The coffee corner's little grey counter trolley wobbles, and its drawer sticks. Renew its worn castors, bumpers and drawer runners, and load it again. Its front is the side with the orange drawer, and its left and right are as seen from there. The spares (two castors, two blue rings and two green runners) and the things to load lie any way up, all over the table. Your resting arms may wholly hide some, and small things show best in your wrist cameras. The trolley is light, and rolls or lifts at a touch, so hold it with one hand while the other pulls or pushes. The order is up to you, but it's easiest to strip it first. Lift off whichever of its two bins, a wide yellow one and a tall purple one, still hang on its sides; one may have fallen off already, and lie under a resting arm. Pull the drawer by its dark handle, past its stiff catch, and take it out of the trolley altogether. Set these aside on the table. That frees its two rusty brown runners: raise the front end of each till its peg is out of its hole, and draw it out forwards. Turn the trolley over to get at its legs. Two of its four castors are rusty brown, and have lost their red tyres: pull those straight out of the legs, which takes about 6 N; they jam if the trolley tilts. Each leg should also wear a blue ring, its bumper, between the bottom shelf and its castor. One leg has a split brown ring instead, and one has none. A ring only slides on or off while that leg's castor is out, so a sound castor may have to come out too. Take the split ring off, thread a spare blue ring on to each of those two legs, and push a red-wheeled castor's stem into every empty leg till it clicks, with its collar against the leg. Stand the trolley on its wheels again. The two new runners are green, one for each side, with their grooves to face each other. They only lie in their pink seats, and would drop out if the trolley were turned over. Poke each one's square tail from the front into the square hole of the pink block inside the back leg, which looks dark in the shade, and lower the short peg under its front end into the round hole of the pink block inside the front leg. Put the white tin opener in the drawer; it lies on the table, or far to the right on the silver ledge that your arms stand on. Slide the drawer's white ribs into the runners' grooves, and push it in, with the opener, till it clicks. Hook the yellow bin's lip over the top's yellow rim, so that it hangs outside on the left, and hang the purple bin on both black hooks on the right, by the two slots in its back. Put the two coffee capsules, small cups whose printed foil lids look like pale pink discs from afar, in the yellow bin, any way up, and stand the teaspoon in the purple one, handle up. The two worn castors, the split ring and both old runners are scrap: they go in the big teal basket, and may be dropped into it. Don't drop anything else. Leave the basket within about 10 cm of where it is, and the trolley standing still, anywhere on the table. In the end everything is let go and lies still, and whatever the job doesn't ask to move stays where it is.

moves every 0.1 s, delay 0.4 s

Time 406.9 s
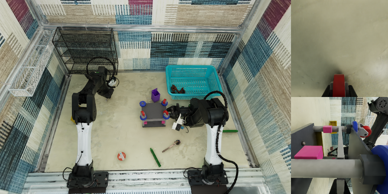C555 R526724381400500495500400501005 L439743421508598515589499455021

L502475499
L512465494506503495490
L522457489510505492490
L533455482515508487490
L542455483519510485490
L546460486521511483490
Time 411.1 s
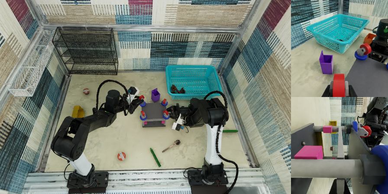C555 R526724381400500495500400501005 L497702390581527552554498416021

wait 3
L502503502
L505504505
L505504505
L506501507
L506496509
L507493511
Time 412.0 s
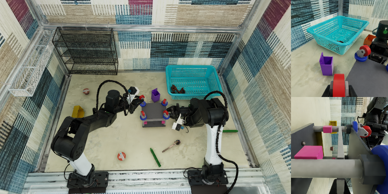C555 R526724381400500495500400501005 L497703390581527552554498416021

L506492511503499499490
L504492510503499499490
L502494509503499499490
L502495508503499499490
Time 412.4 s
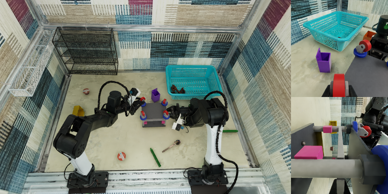C555 R526724381400500495500400501005 L499707390581529550553496416021

L502495508503499500490
L501495508503498500490
L501496508502498500490
L501496508502498500490
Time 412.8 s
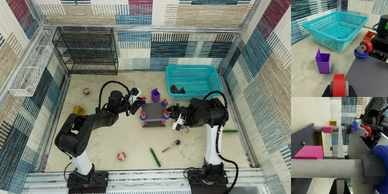C555 R526724381400500495500400501005 L499707391582529550553496415021

L501495508502498500490
L501495507
L500496506
L498496505
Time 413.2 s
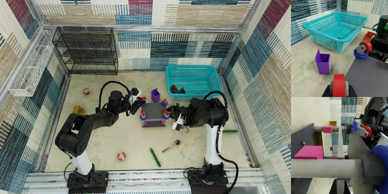C555 R526724381400500495500400501005 L499707391582528550553496415021

L498497503
L499497500
L500497499
L501497499
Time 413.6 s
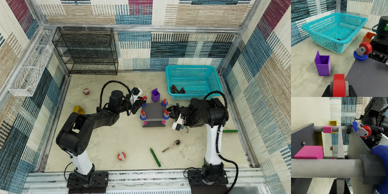C555 R526724381400500495500400501005 L500706392581528551554497416021

L501497499
L501497499
L501498498
L500498498
L500498498
L500498498
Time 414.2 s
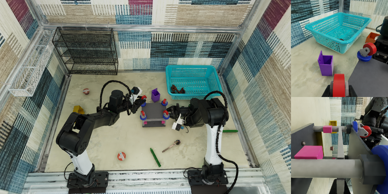C555 R526724381400500495500400501005 L500706393581528552555498416021

hold
hold
hold
hold
L498499501
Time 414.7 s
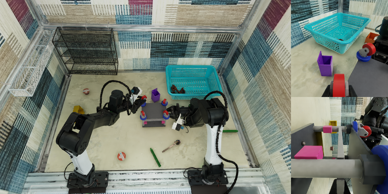C555 R526724381400500495500400501005 L500706392581528551554497416021

L496500502
L496500503
L497500502
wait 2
L500501501
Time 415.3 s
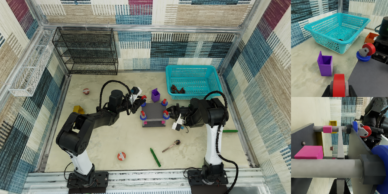C555 R526724381400500495500400501005 L499706393581528551554497416021

L500502501
L500503501
L500504501
L500505501
L500506501
L500507501
L500509500
L500509500
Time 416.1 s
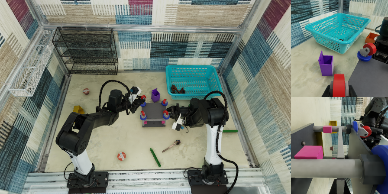C555 R526724381400500495500400501005 L499706393581527551554497416021

L500510500
L499511500
L499511500
L499511500
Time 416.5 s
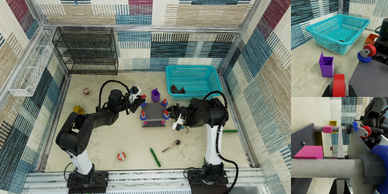C555 R526724381400500495500400501005 L499705393582526552554498416021

L499509499499499501482
L500506498499499501482
L499506498499499501482
L499506498
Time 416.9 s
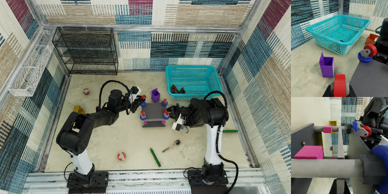C555 R526724381400500495500400501005 L499706393581526552554498416019

L499506499
L499506499
L499506499
L499506499
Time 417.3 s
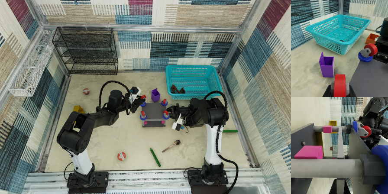C555 R526724381400500495500400501005 L499706393582526552554498416019

L499505499
L499506499
L499505499
L499505498
